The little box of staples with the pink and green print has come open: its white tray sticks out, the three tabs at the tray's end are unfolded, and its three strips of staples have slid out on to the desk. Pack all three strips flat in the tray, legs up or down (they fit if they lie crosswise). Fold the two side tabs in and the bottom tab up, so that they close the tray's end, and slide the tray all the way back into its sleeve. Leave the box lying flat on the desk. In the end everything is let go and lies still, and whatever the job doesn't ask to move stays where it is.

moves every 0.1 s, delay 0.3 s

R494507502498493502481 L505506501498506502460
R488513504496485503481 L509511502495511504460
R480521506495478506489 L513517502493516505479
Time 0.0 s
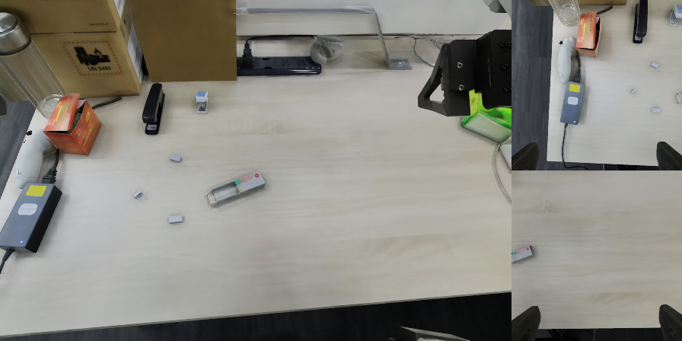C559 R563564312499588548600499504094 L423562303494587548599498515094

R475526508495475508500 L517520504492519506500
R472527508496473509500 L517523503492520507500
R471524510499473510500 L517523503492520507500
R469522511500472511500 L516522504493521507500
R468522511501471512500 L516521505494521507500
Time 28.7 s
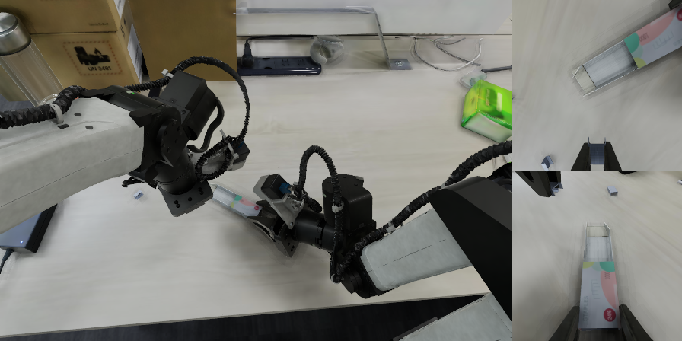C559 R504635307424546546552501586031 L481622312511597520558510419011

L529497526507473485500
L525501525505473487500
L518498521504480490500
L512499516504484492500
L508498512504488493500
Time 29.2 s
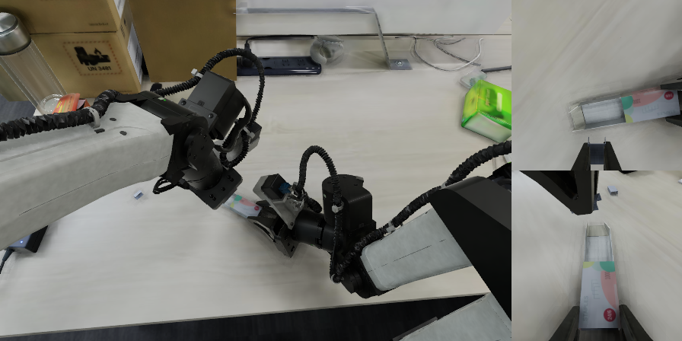C559 R504635306424546546552501586031 L491624317516595527582503442011

L506501510503490494500
L504503507502492496500
L502505503502495498500
L501506501501496498500
L500506500
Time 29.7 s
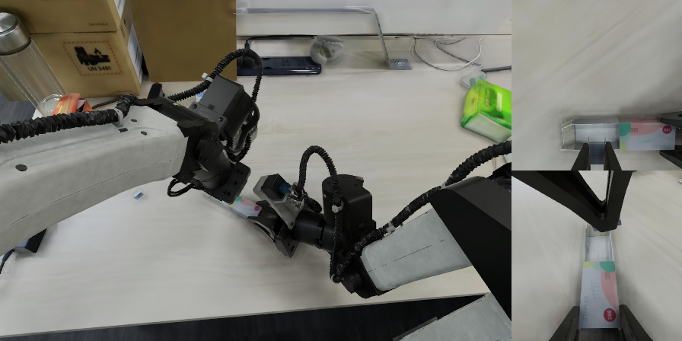C559 R504635306424546546552501586031 L493626319517594529588499453011

L500506500501498499500
L501505501
L501504502
L502502503
L502501503503499499500
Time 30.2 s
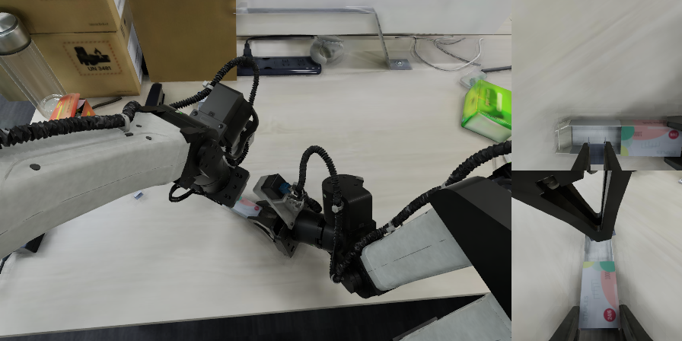C559 R504635306424546546552501586031 L492629317516595528589498455011

L502499503503499499500
L502499503
L502499503
L502498503
L501499503
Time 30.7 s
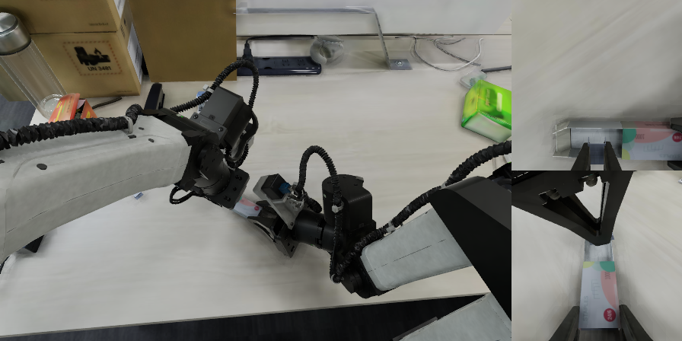C559 R504635306424546546552501586031 L492630317516595528589498455011

L501499503
L501499503
L501499503
L501499503
L501498502
L501498502
L500497502
L500497502
L500497501
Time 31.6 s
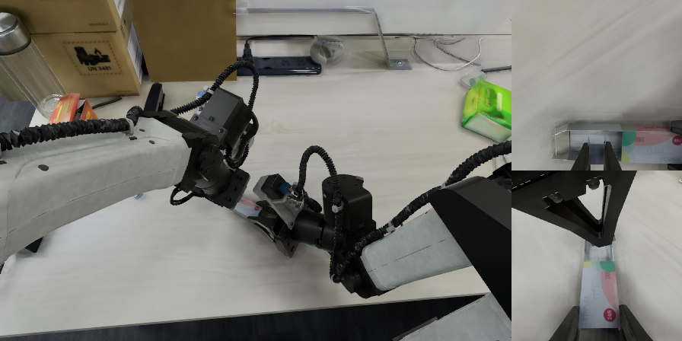C559 R504635306424546546552501586031 L492630318517594529589498455011

L500497501
L500498501
L500497501
L499498501
L499498501
L499497501
L499497501
L499497501
L499497501
L500499499500501500500
L501500496
L502501494500502500500
L502501495
L502498498
L502495501
L501495501
L501495501
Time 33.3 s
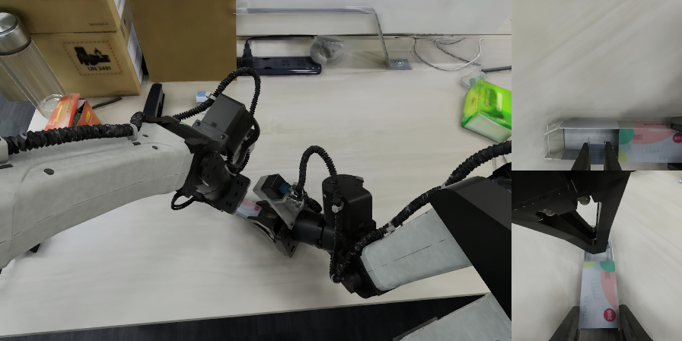C559 R504635306424546546552501586031 L492632316516595528589498455011

L501495501
L501495501
L501495501
L501495501
L501495501
L501495501
L501496501
L501496501
L501496500
L501496500
L501496500
L501497500
L501497500
L501497500
L501498500
hold
L501498500
hold
hold
L501498500
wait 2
L500502500
L499504499499500501500
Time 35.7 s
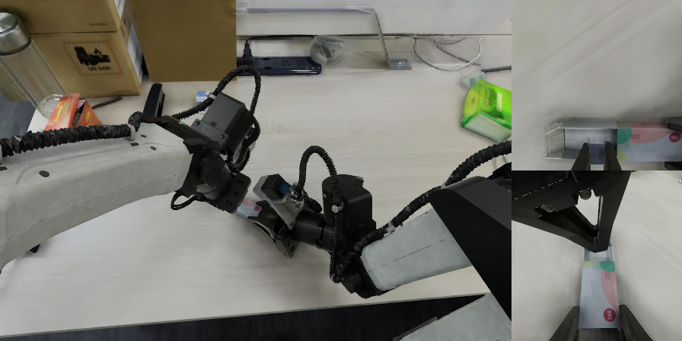C559 R504635306424546545552501586031 L493630316517594529589498454011

L499507498
L499510498497500502500
L498511498497500502500
L498512498497500502500
L498515497496500503500
L498515497496500503500
L498515497496500503500
L497515497496500503500
L497515498496500503500
L497512498497500502500
L498508499
L498508499
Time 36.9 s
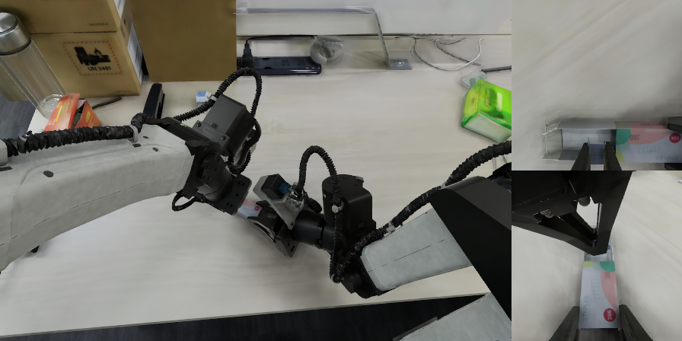C559 R504635306424546545552501586031 L493632316516595528589498454011

L498508499
L498508499
L498508499
L498508499
L498507499
L498506499
L498503499
L498502499
L498502499
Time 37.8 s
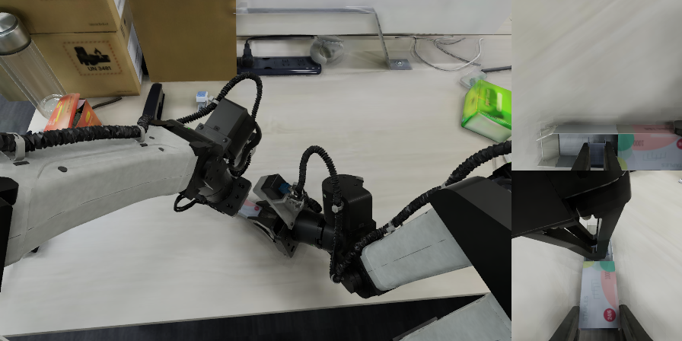C559 R504635306424546545552501586031 L493634316516595527589498454011

L498502499
L498502499
L498502499
L498502499
L498501499
L498501499
L499501499
L499501499
L499501499
L498501499
L498500499
L499500499499500501514
L499500498499500501506
hold
L499500498499500500496
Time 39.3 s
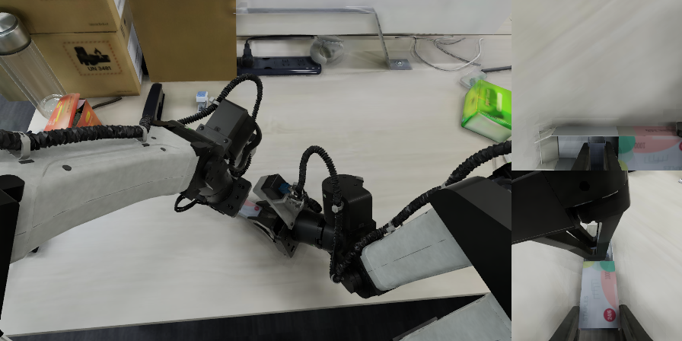C559 R504635306424546545552501586031 L493634316515595527589499454018

L499500498
L500500498
L500500498
L502486501502500497500
L503472504506500495500
L504466504508500494500
L505462505509500494500
L488457508505502498513
L471455510500504503513
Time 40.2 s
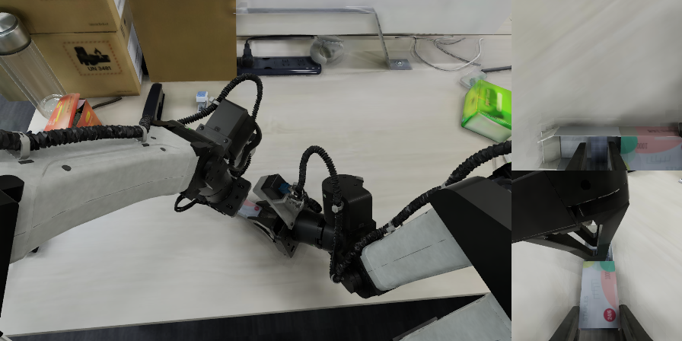C559 R504635306424546545552501586031 L493632316516594529589499454017

L458458509497505505507
L453461506496505505500
L457470496494507505500
L459478491491508506500
L459482492490508505500
